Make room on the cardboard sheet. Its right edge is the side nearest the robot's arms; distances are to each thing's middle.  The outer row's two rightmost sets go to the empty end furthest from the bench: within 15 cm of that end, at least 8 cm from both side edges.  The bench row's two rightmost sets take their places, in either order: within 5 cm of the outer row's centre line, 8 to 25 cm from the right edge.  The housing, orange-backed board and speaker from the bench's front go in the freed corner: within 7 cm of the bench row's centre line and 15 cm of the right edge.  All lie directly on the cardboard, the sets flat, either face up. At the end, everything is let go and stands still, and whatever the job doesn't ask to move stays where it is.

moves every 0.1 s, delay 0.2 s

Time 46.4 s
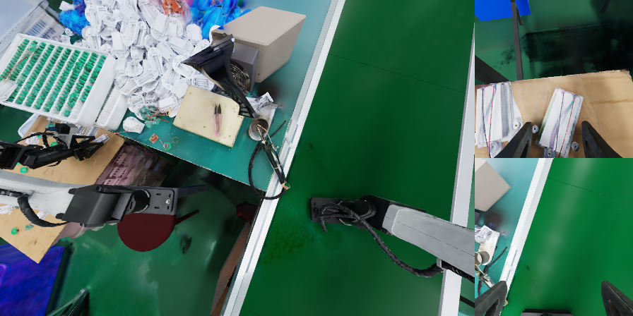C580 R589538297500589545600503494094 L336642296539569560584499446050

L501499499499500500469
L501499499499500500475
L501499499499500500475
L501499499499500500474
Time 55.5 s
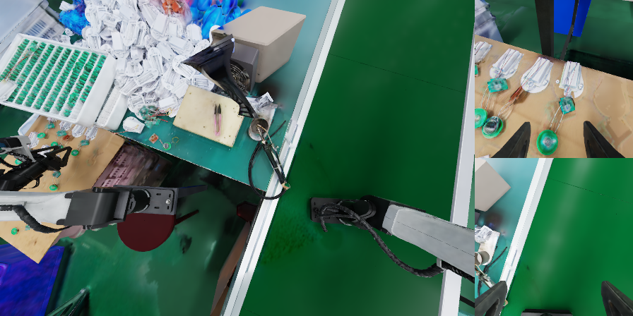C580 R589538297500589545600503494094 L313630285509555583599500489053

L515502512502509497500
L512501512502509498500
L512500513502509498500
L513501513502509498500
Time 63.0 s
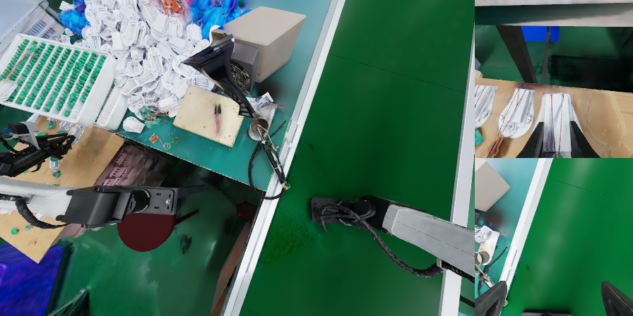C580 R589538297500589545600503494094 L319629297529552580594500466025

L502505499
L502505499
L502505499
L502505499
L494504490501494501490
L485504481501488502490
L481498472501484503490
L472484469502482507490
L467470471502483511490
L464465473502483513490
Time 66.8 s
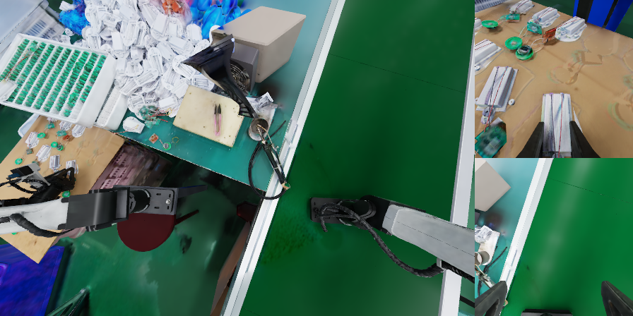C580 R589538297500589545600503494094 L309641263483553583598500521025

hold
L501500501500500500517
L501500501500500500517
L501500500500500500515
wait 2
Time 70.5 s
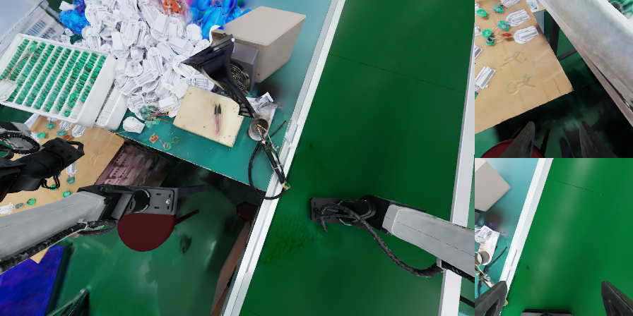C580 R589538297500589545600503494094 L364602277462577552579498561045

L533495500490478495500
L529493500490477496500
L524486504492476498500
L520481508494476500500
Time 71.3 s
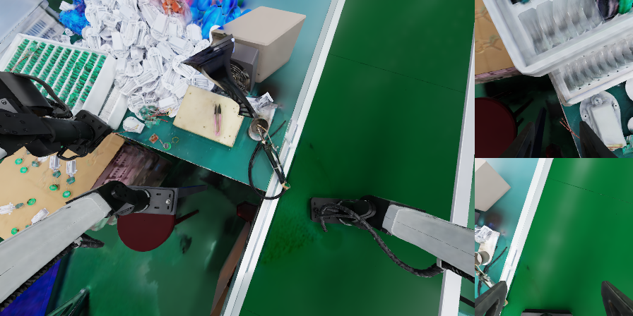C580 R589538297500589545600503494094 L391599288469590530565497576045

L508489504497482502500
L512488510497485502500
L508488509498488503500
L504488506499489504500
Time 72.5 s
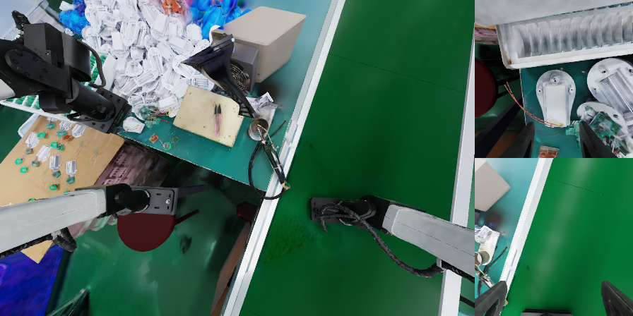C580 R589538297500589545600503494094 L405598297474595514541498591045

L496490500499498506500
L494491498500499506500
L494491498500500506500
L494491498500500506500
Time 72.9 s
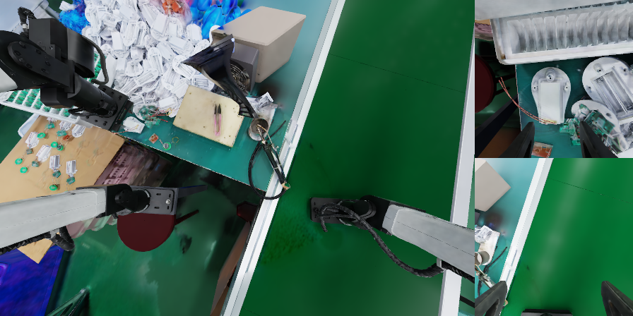C580 R589538297500589545600503494094 L406598298474596512539499592045

L494491498500500506500
L494491499500500506500
L494492500501500505500
L495493501501500503500
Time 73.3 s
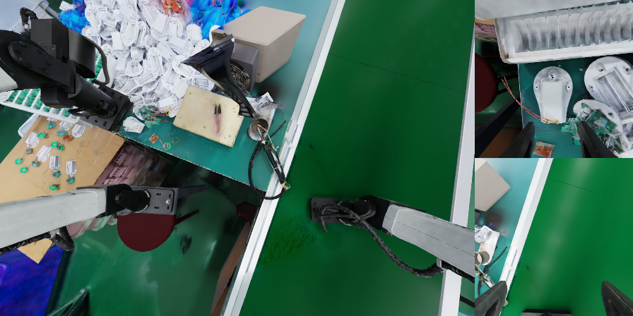C580 R589538297500589545600503494094 L406598298472595511539500592045

L497495500
L499496501
L500498501
hold
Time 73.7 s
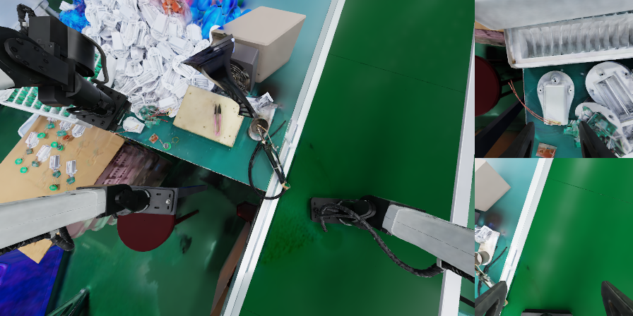C580 R589538297500589545600503494094 L405596298469594511539502592045

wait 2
L496509502
L493516503
L492522504
L493526502
L495529500
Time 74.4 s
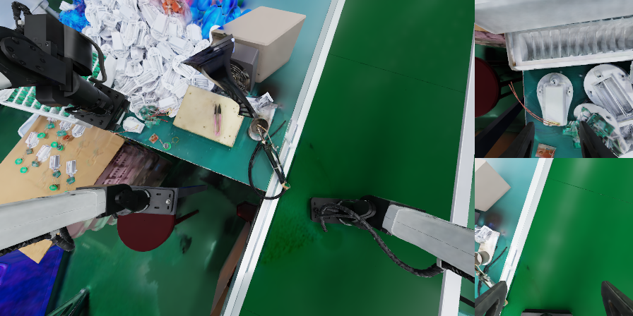C580 R589538297500589545600503494094 L404596298469594513539500592045

L497526500
L497524500
L498523499
L498523498
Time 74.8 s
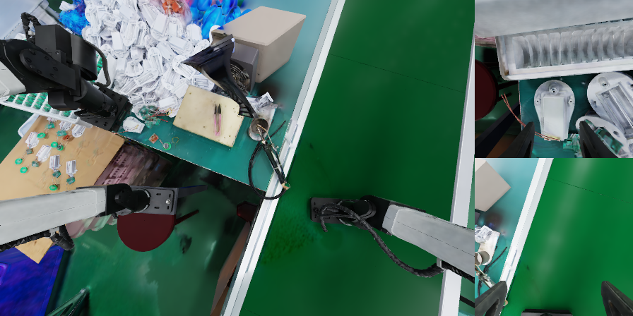C580 R589538297500589545600503494094 L403600299468594513539500592045

L498523498
L498521497
L499518497
L500515496
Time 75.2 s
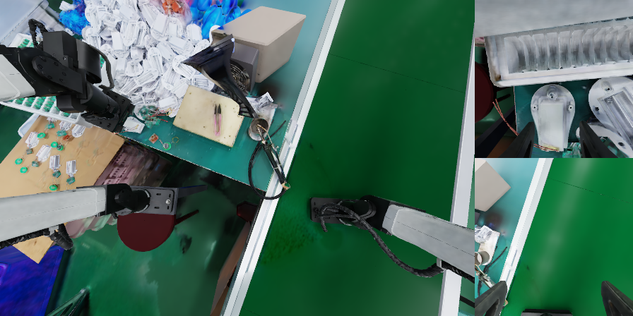C580 R589538297500589545600503494094 L402603300468594513539500592045

L500514495
L500515495
L500515494497501499500
L501512495
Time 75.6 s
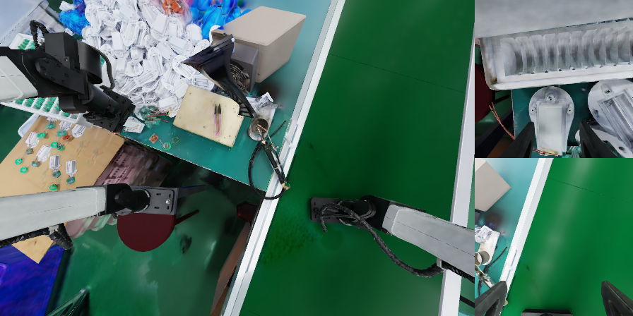C580 R589538297500589545600503494094 L402604300468594514539500592045

L502507498
L501502501
L501501501
L502501499
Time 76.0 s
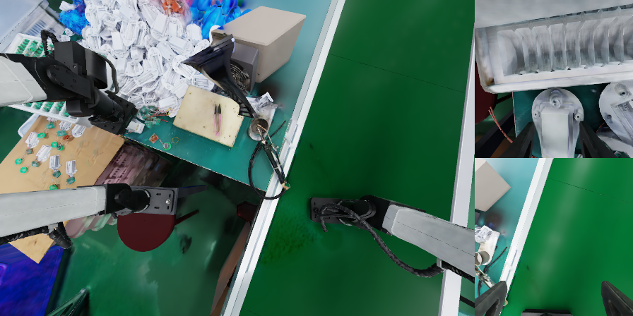C580 R589538297500589545600503494094 L401607299468594512539502592045

L501501498
L501501498
hold
hold
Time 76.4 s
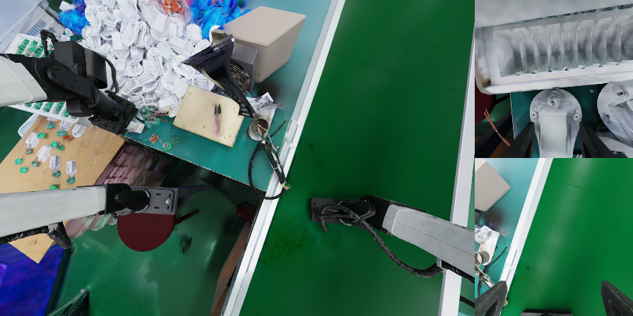C580 R589538297500589545600503494094 L402607299469594512540501592045

hold
L500500499500500500460
L500500499500500500460
L500500500500500500475
L500500500500500500475
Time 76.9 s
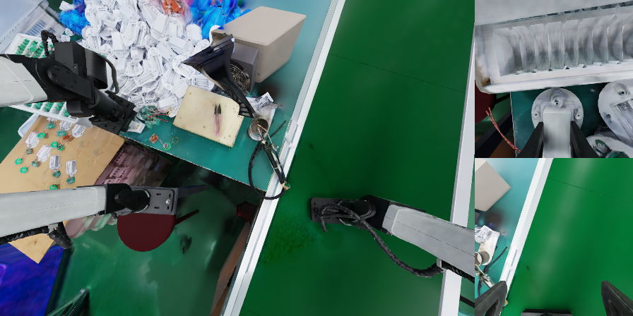C580 R589538297500589545600503494094 L402607299469594512540501592025

L500500500500500500475
L501490500
L501481499
L501468501
L502456502
L501460505
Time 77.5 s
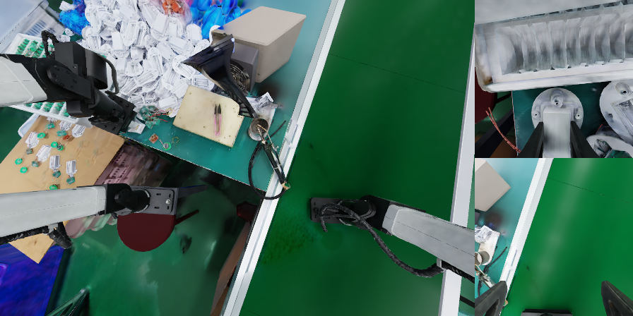C580 R589538297500589545600503494094 L402606298469595511540503592025

L502473502
L502486497
L502490498
L502489501
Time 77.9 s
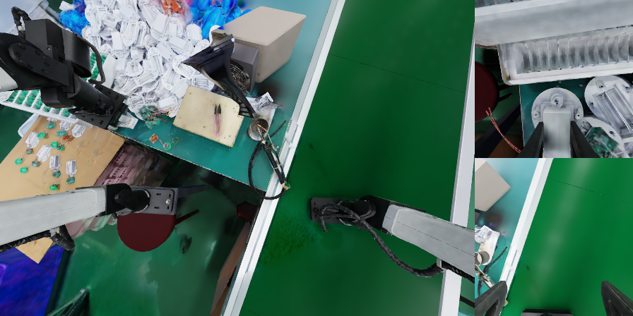C580 R589538297500589545600503494094 L402599299469594512540501592025

L501489503
L501489504
L500491505503499500490
L500495503
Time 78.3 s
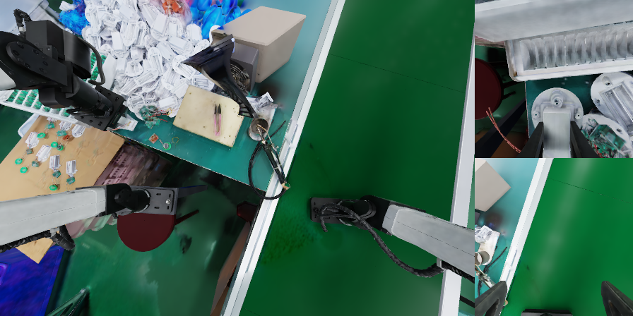C580 R589538297500589545600503494094 L402598298469595510540503592025

hold
hold
hold
hold
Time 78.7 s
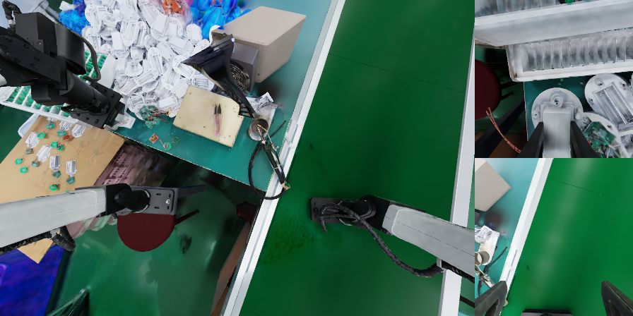C580 R589538297500589545600503494094 L402596299469594512539501592025

L495497487
L489493474500501499490
L490494471
L485500461496503499490
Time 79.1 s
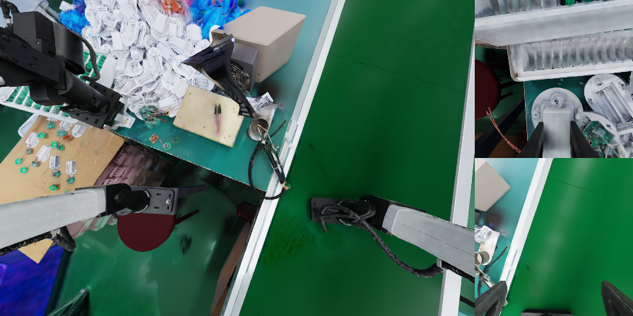C580 R589538297500589545600503494094 L401595298469594514539499592025

L485506458493506498490
L483507454492506498490
L478506460495512499490
L474507467496517499490
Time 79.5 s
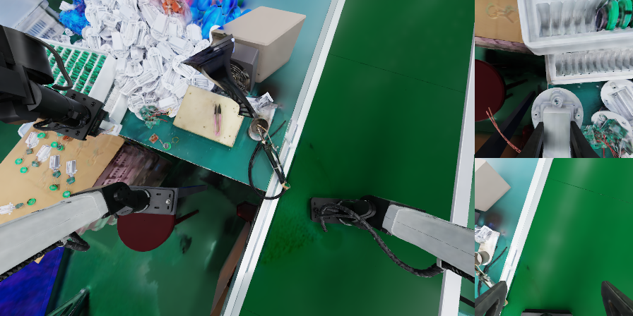C580 R589538297500589545600503494094 L396591289469594516537497593025

L468510478498517501490
L465511489500516503490
L468511500503515504490
L465513504504510505490
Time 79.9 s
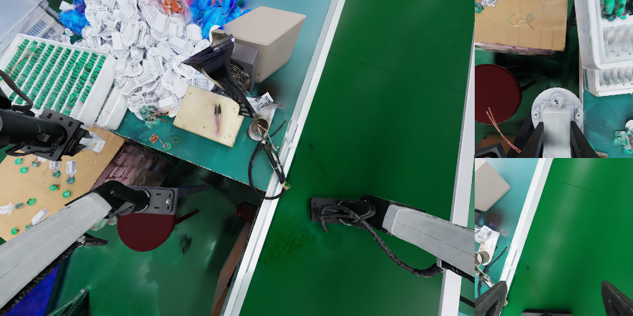C580 R589538297500589545600503494094 L385590277470594515541499591025

L462518504503506504490
L458522502501503503490
L468518503501503503490
L468519506502503503490
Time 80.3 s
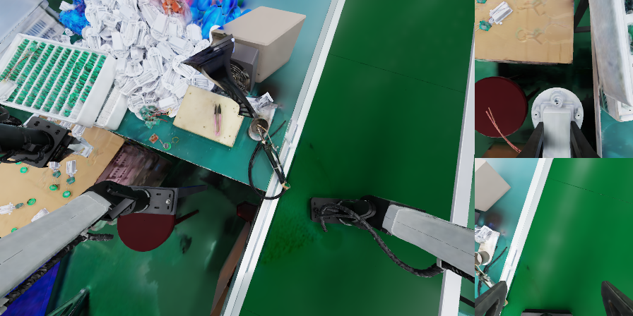C580 R589538297500589545600503494094 L374593275468593516543499590025

L465521509503502503490
L463524508502500502490
L460524512502501502490
L456521517503502504490
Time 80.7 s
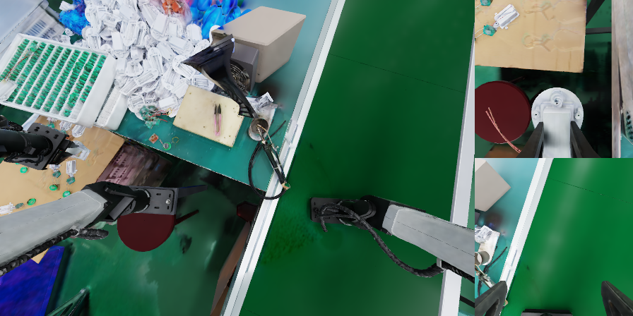C580 R589538297500589545600503494094 L366599273469594513541501591025

L458516519504502505490
L458519519504502504490
L459522518503502503490
L463522516503502503490
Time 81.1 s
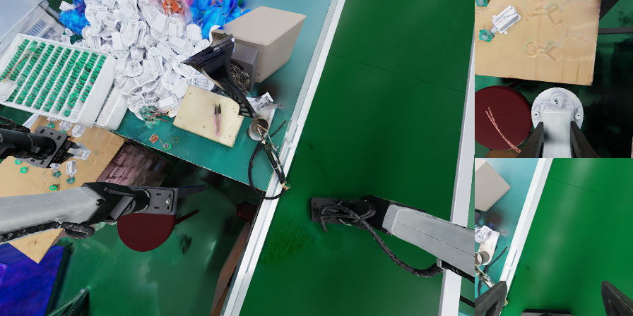C580 R589538297500589545600503494094 L357607275470595511540502592025

L463524515503501502490
L462525516503501502490
L462525516502501502490
L462527516502502502490
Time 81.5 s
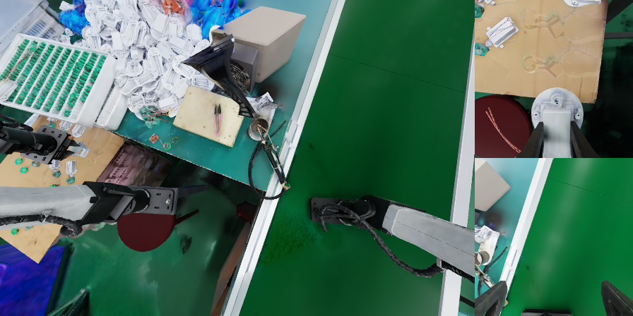C580 R589538297500589545600503494094 L347614279471595510539502592025

L462528515502502502490
L461530514503501502490
L465536512502501502490
L472538510502502502490
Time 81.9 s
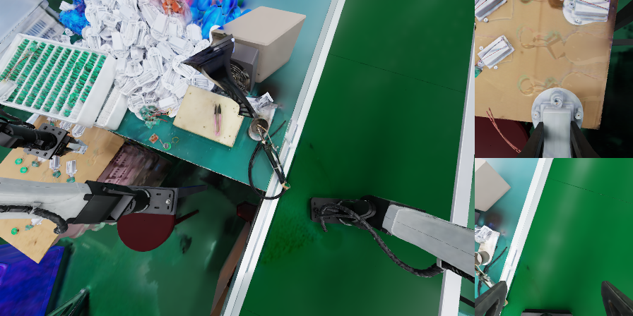C580 R589538297500589545600503494094 L337621283471595510538502592025

L478538509502502501490
L482534507502502501490
L485524505502502502490
L488521504503502502490
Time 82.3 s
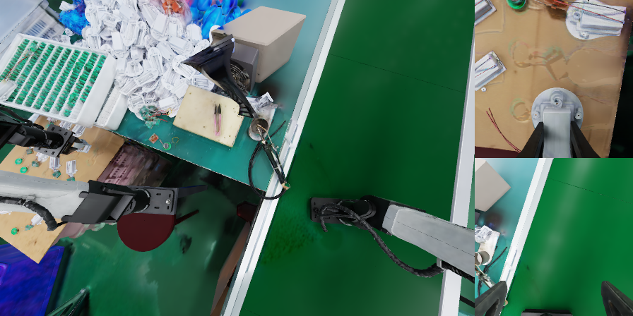C580 R589538297500589545600503494094 L330630286472595509538502593025

L490521503502502502490
L491524502502502502490
L493524501
L494522500
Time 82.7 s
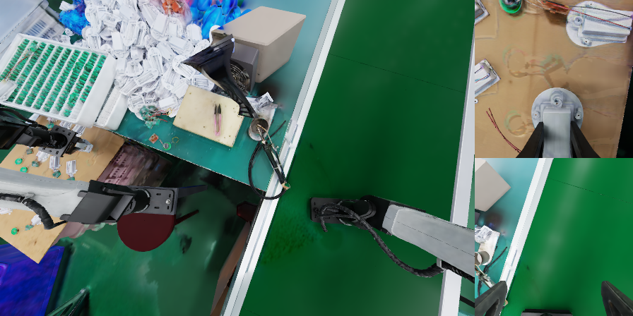C580 R589538297500589545600503494094 L327634287471595510538502593025

L493521500
L493521501
L493521501
L495518500
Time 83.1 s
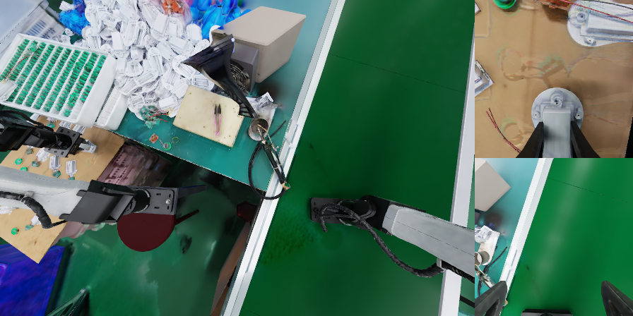C580 R589538297500589545600503494094 L327637287471595510538502592025

L495515500
L496513500
L496513500
L497513499
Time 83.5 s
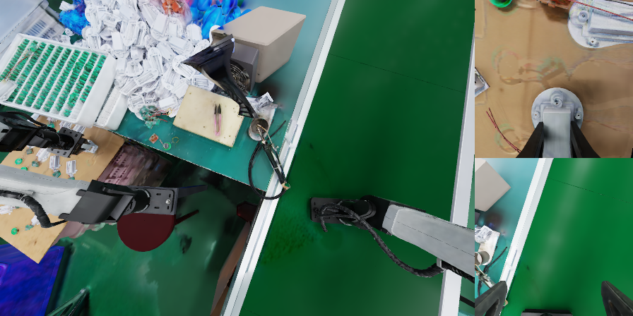C580 R589538297500589545600503494094 L326639288470595510538502592025

L497513499
L498511499
L499506500
L498502501
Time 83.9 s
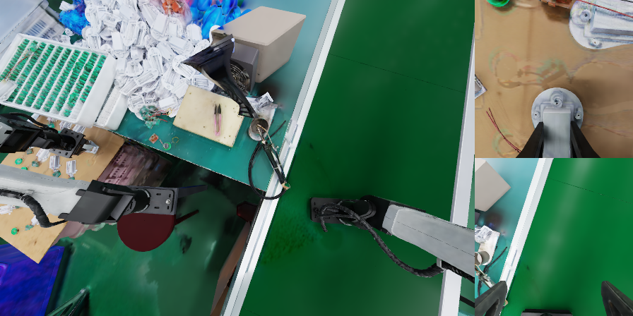C580 R589538297500589545600503494094 L326641287470595511539502592025

hold
hold
hold
L502501499
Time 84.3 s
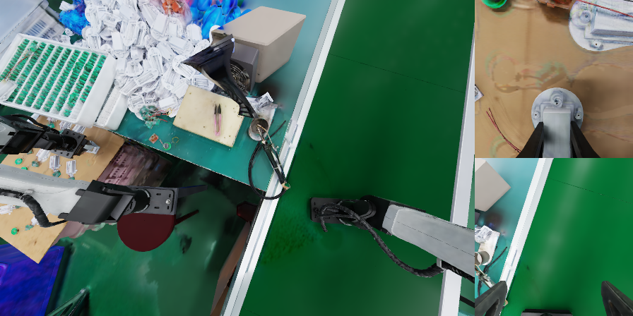C580 R589538297500589545600503494094 L325642288469594512540501592025

L502501499
L502501499
L502501499
L502501499
L502501499
L502501499500499499517
L502501499500499499517
L502501499500499499515
L502501499
L502501499
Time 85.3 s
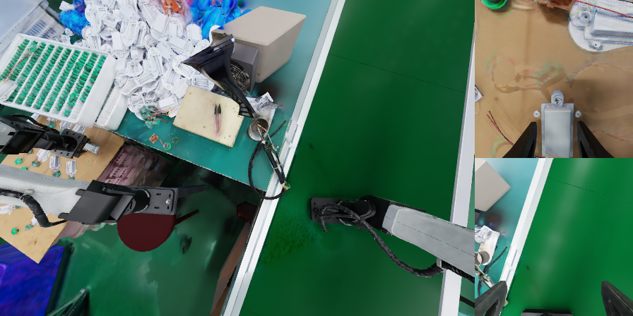C580 R589538297500589545600503494094 L325642288469594513540501592041

L502501499
L502489499
L503477498
L509456496
L511435496500501501500
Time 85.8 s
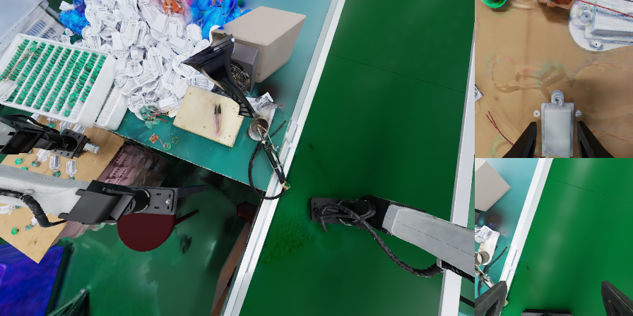C580 R589538297500589545600503494094 L325642287470595512539501592041

L524426491502503503500
L537432487502505504500
L548452483501506502500
L548467484500507500500
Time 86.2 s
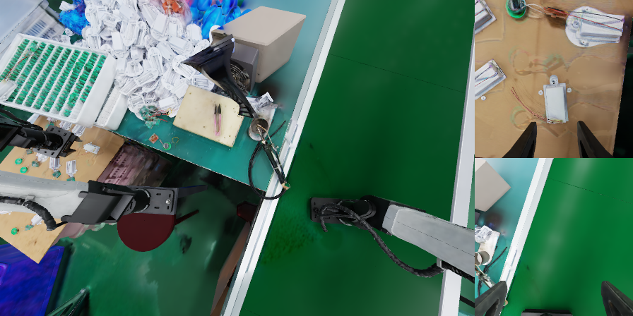C580 R589538297500589545600503494094 L329627285469594513539500592041

L541473487500507501500
L539472491500508502500
L539470493501508503500
L537472494501508503500
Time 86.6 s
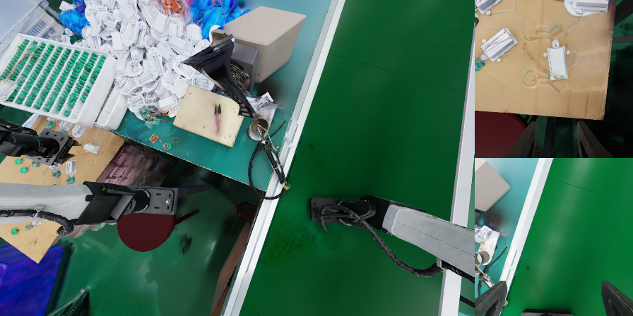C580 R589538297500589545600503494094 L343618278470595513542500591041

L540475495500508502505
L543478496499508500505
L547480495499507499500
L548481495498506498500
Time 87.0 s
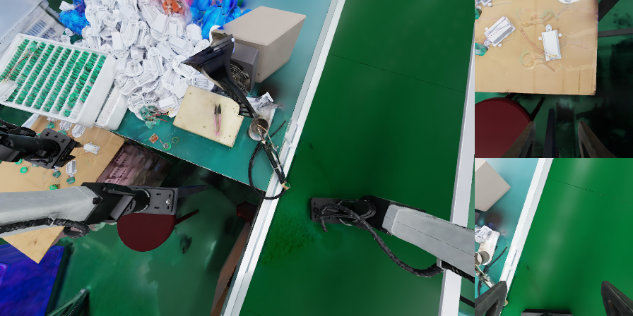C580 R589538297500589545600503494094 L354611276469594516547500588044

L549484495497505497500
L550486495497504496500
L539491493497502497500
L539492492496501497500
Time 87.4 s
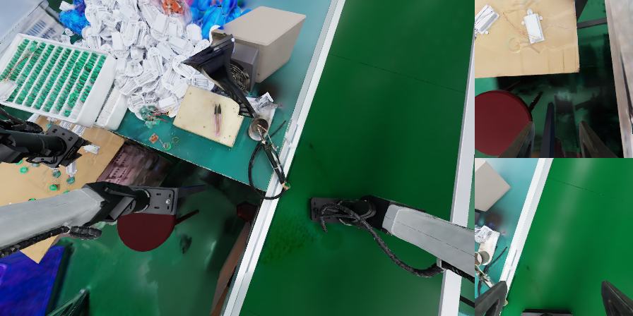C580 R589538297500589545600503494094 L368605277472594519554499584045

L541493494495500496500
L547492495494501496500
L535493492495500498500
L534494491494498498500
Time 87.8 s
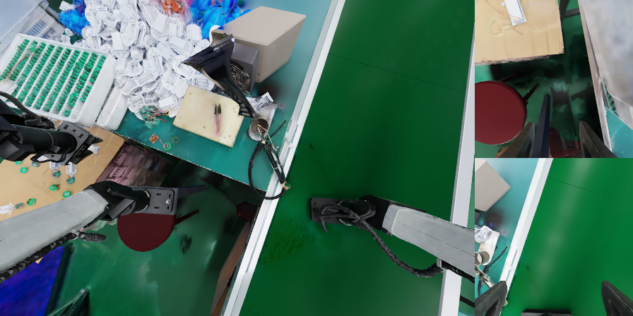C580 R589538297500589545600503494094 L381603279478596519558497581045

L536495492493498498500
L538494495493500498500
L538492497494499497500
L536489499495498498500
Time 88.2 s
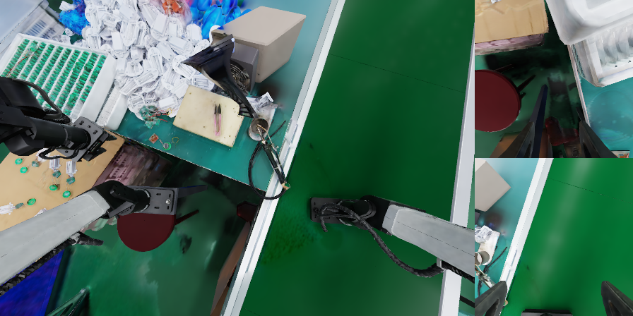C580 R589538297500589545600503494094 L393602280484598515561498579045

L532487503496498499500
L533488504496498499500
L531490503495497498500
L530492502495497498500
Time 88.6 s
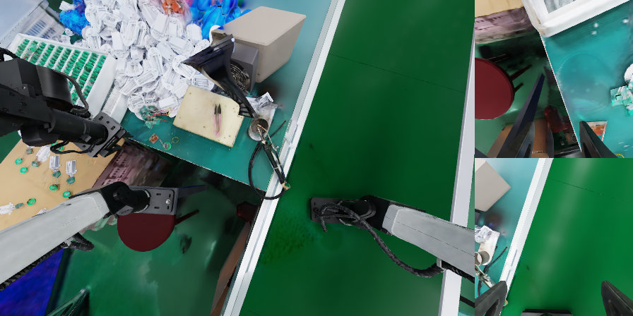C580 R589538297500589545600503494094 L407601282490599511565498576045

L525492501496497498500
L515493499497497499500
L513493498498498499500
L513493499498499499500
